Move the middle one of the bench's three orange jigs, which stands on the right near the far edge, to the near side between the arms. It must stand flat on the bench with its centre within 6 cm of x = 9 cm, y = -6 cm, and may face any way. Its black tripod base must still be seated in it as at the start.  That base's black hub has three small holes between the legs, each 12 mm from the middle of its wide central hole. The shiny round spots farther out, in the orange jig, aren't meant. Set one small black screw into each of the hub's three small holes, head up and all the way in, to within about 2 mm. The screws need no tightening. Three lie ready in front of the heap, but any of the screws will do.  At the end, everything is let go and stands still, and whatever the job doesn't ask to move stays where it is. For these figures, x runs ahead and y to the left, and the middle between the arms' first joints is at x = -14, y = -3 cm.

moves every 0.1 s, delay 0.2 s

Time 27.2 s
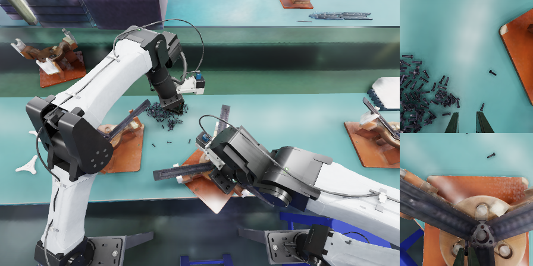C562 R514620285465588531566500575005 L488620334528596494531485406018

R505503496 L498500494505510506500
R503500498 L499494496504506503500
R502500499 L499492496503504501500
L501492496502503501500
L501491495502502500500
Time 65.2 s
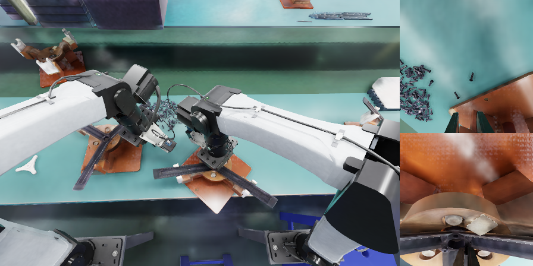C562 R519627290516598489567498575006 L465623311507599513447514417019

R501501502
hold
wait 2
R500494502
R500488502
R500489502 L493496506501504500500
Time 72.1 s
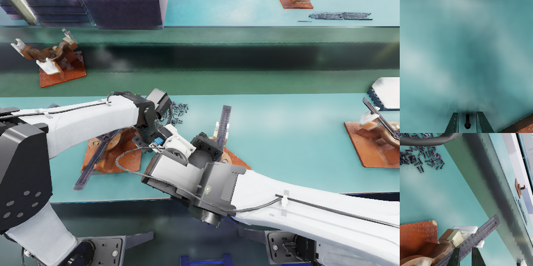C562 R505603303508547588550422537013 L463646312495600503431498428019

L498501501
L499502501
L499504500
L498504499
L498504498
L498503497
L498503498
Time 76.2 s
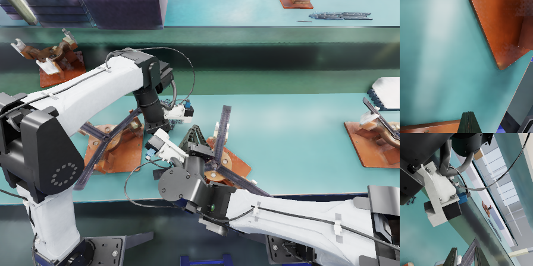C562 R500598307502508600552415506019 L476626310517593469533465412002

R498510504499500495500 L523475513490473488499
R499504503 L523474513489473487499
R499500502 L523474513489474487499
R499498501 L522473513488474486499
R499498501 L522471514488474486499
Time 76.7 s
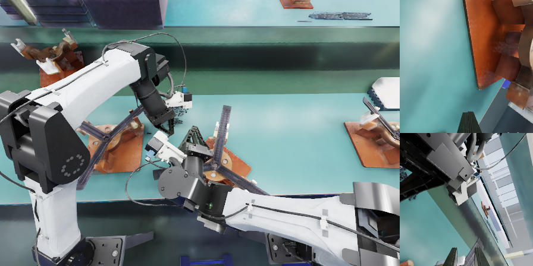C562 R499602308502509600546412507019 L482621313534587465552452429002

R499498501 L522470514488474485499
R499498501 L522469515488475485499
R499498500 L521467514487475485499
R499498500 L521465512486476484499
R499498500 L520464510485476484499
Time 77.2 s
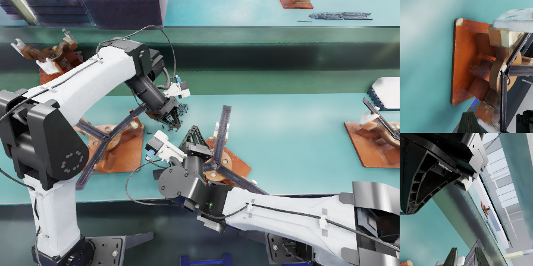C562 R499602308502509600546412507019 L489616317557575467563434458002

L518462506484476484499
L517457504485477484499
L512454501490483487499
L511454498490484488499
L511459498492484489499
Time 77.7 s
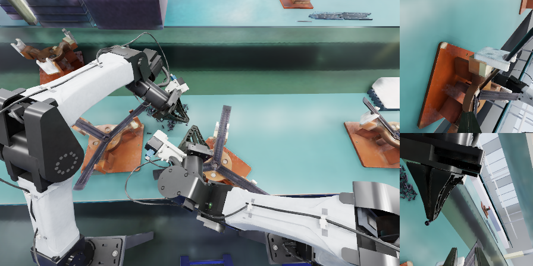C562 R499601308502509600546412507019 L496614321575561474560421488002

L511463497490485489499
L508465494491489492499
R500500503 L505468494494494494499
R500501506 L503470496498497495499
R500501509 L503471497501499495499
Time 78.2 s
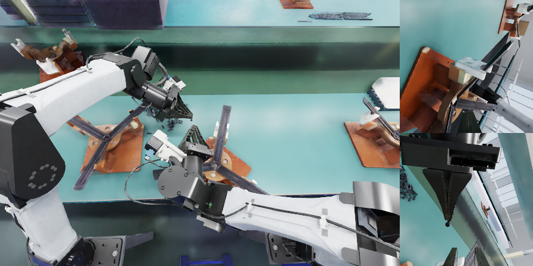C562 R499601308502509600546412507019 L499609322583553482555416505002

R501502510 L503471497503500495499
R500502507 L502471497503500495499
R499501504 L502474498503500495499
R499501502 L502482499503500496499
L501491500
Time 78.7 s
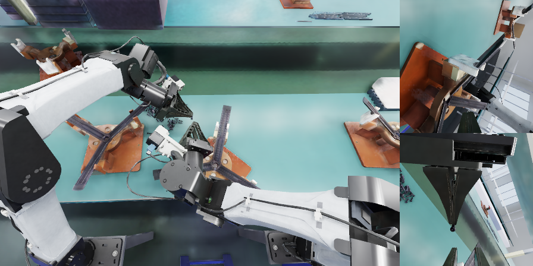C562 R499601311503509600548412506019 L499605321585551483553415509002

L501498501
hold
hold
hold
hold
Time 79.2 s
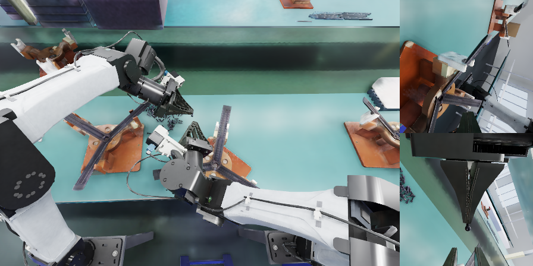C562 R499601311502509600547412507019 L499602321586548484550414508002

hold
R499500505
R498499510
R497499512
R497498510
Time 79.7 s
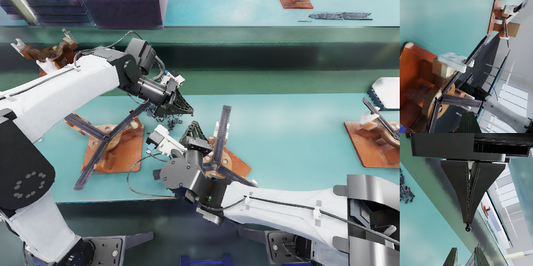C562 R499601312503509600547412507019 L499602321586548484550414508002

R497499509
R498500508
R498501509
R498501508
R498500505
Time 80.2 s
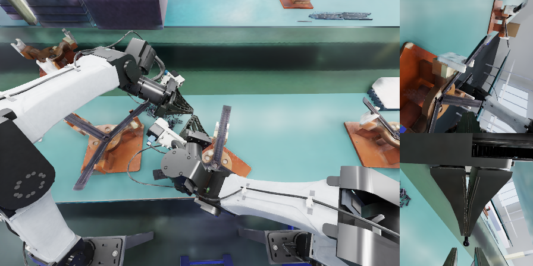C562 R499601316503509600547412507019 L499602321586548484550414508002

R498499502
R498499501
hold
hold
hold
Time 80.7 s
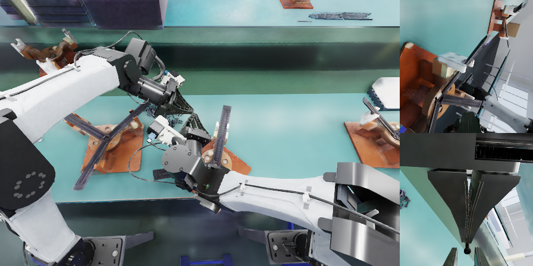C562 R499601319503509600547412507019 L499602321586548484550414508002

R499500500500500501481
R500500500500500500481
R500500500500500501495
R500500500500500500495
R500500500500500500495
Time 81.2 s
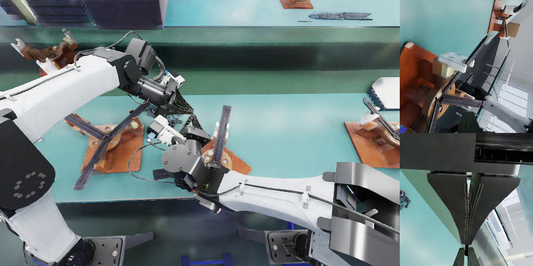C562 R498601319503509600547412507005 L499602321586548484550414508002

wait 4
L500500500500500501514
L500500500500500501512
L500500500500500501508
hold
hold
hold
R499499495 L501499505
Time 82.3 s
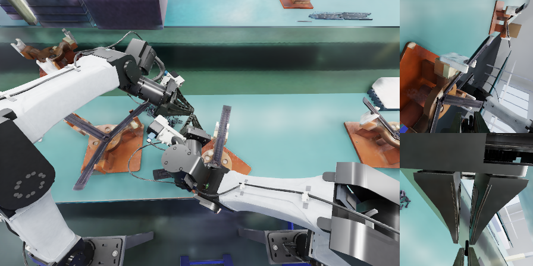C562 R498601319503509600547412507005 L499602321585549484551414508014

R499498490 L502499511
R500500487496499502495 L494496517
R502501485492499504495 L486497522
R504495483490499510495 L474500517
R503484483490499518495 L463499513
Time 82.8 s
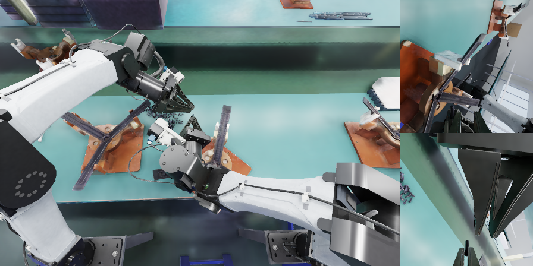C562 R499605318503514599541409512005 L499598322585550483551415508014

R502482484491499521495 L461495509503500497500
R501487484490499522495 L463490506505501496500
R501491483488499520495 L464486502506501496500
R501493484488499518495 L465484501507501496500
R501492482486498520495 L471484503508501496500
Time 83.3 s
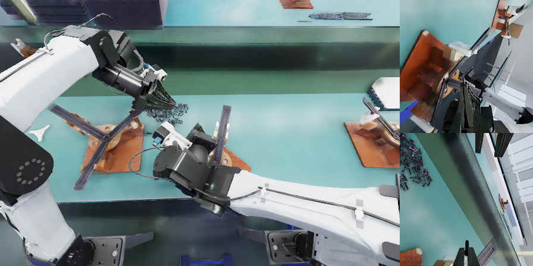C562 R503607312503532595545415527005 L485596322584551482553416513014

R504493480483498520495 L477483505509501496500
R506495479481498519495 L487487506509501496500
R504495480480498520495 L492491507507500496500
R505498480479499519495 L495494506506500497500
R507499480478499518495 L496493506504499497500
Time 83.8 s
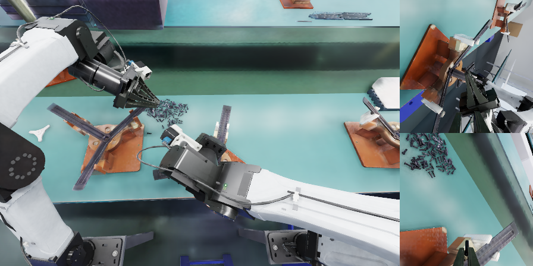C562 R506609305495553585555431546005 L476592320585550482553416511014

R507500480478498517495 L496493506504499497500
R507500479478498517495 L496493506503499497500
R507503478477498516495 L497494505503499497500
R508507476477497515495 L499496503
R508511476477497514495
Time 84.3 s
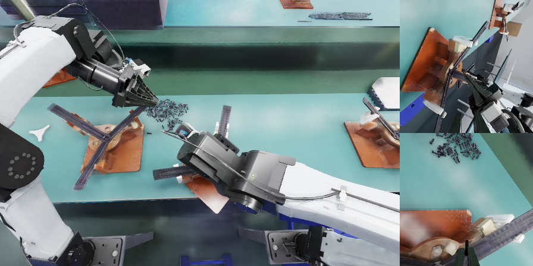C562 R510611299485573566565457563005 L475591321585550484551415508014

R509514475478496512495
R509517476481496508495
R507518479484496506495
R506516482487497504495
R507514484489498503495
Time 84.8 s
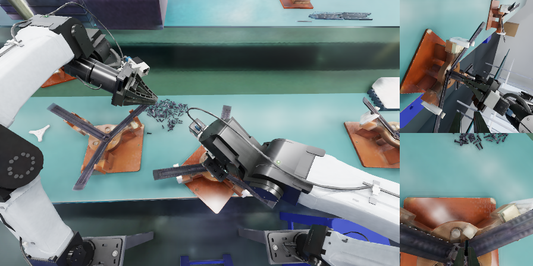C562 R512614295472584547568483571005 L475590322586548485550414507014

R507513485491498503495
R508514486491499503495
R508514487491499503495
R507511488493499503495
R505508490495499502495
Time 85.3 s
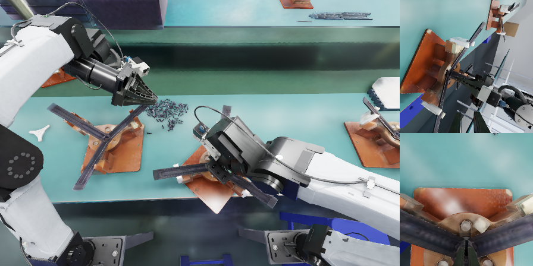C562 R513618292467587536568495574005 L475590322586548485550414507014

R505505491497499501495
R505503492
R505503493
R506503493
R506503493
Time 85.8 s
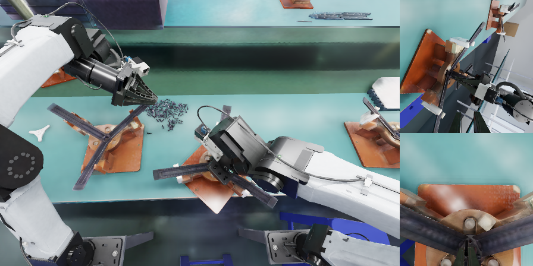C562 R513620291465588532567499574005 L475590322586548485550414507014

R504502495
R502500497
R501501498
hold
hold
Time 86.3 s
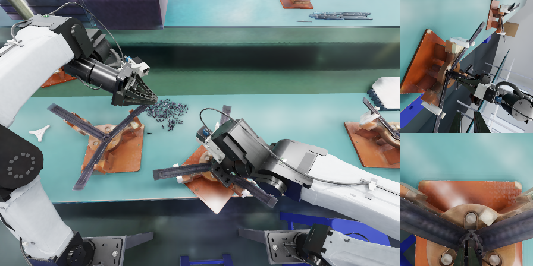C562 R514620289465588531567500574005 L475590322586548485550414507014

hold
hold
R501503501
R501506503
R502508504
R502508504
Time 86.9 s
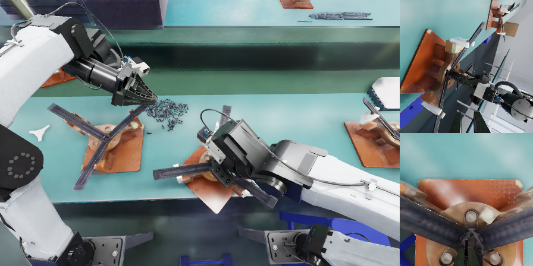C562 R515621289465588531567500574005 L475590322586548485550414507014

R502510502
R500511502
R500511502
R501510501
R501509501
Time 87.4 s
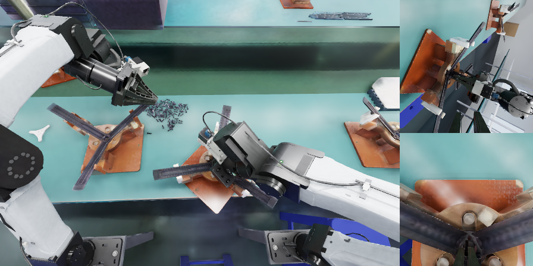C562 R515623290464588532568501574005 L475590322586548485550414507014

R501508501
R501507502
R501507502
R501506502
R501506501
R500504500
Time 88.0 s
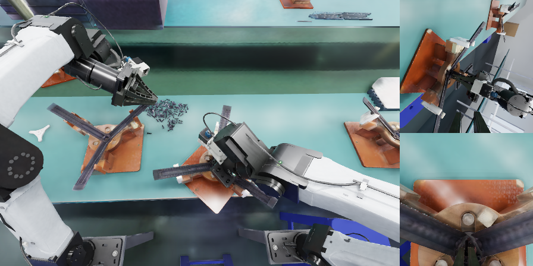C562 R515624290464588532568501573005 L475591322586548484550414508014

R500503500
hold
hold
hold
hold
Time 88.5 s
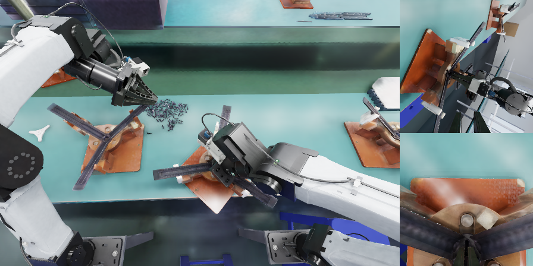C562 R515625290465588532567500574005 L475591322586548484550414508014

R501500499
R501500498
R502500497498500498495
R503500497496500497495
R501500498492500492495
R499499500489500488495
R498499501487500486495
R497500501486500486495
R497500502486500487495
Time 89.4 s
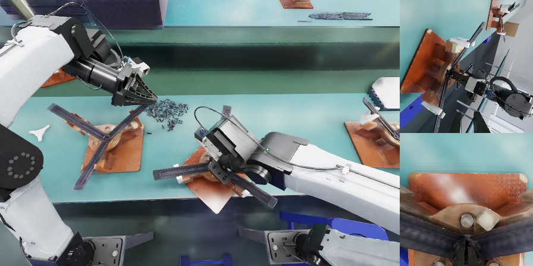C562 R515625291474593524567500574005 L475591322586548484550414508014

R496501503487500487495
R496502503491500492495
R496503503496500497495
R496500502
R497500502
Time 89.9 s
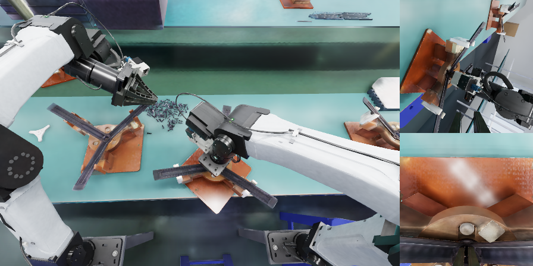C562 R515627291492599507567500574005 L475591322586548484550414508014

R498500501
R498500501
R498500501
R498500501
R498500501
R498500501
R498500501
R498500501
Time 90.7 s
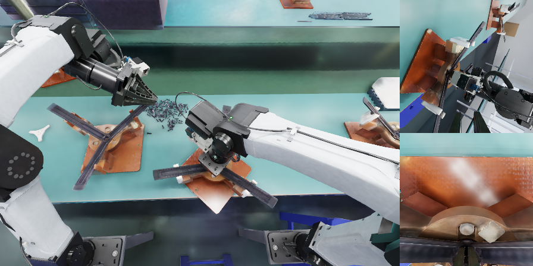C562 R515627291492600506567501574005 L475591322586548484550414508014

R498500501500500500514
R498500501500500500508
R498500501500500500505
hold
hold
hold
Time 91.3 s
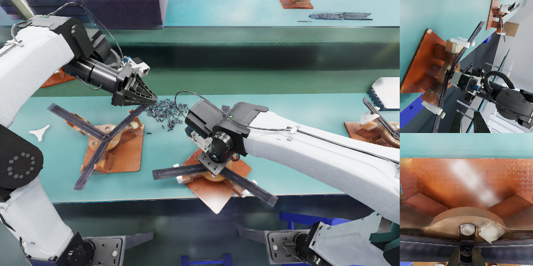C562 R514627291492600506567501574013 L475591322586548484550414508014

hold
R500495500
R500489500
R499482501
R498474502
R496464504503500501500
R497457503
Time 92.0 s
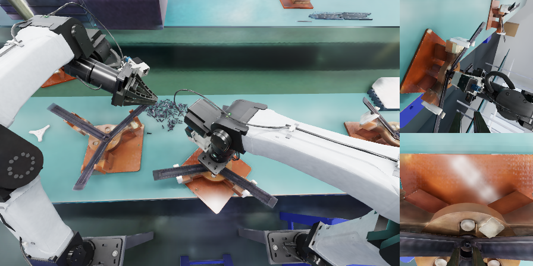C562 R515625291494600504567501574013 L475591322586548484550414508014

R495458505503501502500
R496464504503501501500
R497477503503500501500
R498487503503501501500
R499492502503501501500
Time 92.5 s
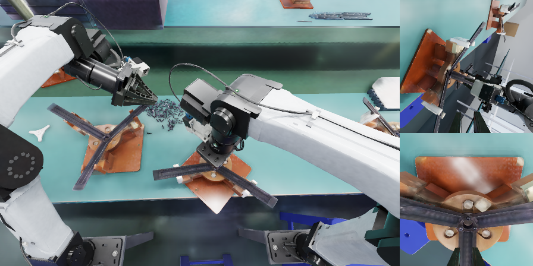C562 R514612291495600503567501574013 L475591322586548484550414508014

R499492501
R500492501
R500492501
R500492502503501501500
R500492502
R501493501
R501495501
R501495501
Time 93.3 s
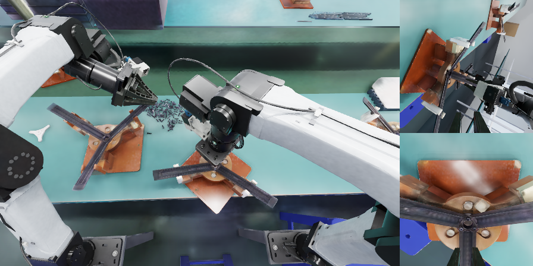C562 R513611292494600504568501573013 L475591322586548484550414508014

R501495500
R501496500
R501497500
hold
hold
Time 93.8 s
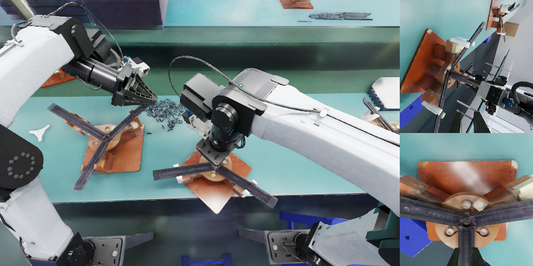C562 R514610292494600505568500573013 L475591322586548484550414508014

hold
hold
hold
hold
hold
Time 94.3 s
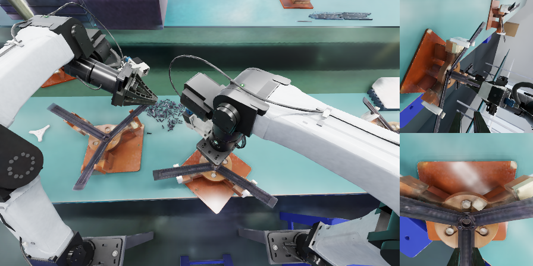C562 R514609292493600506568500573013 L475591322586548484550414508014

hold
hold
hold
hold
hold
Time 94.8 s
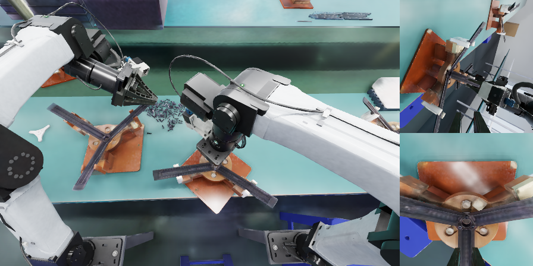C562 R514609292493600506568500573013 L475591322586548485550414508014

hold
hold
hold
hold
hold
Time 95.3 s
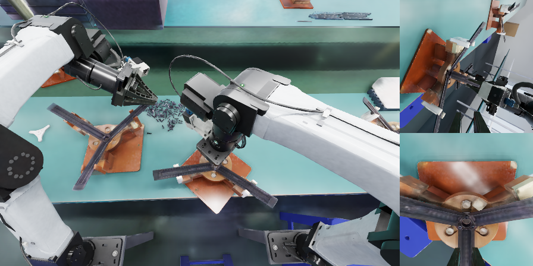C562 R514609292493600506568500573013 L475591322586548485550414508014

done
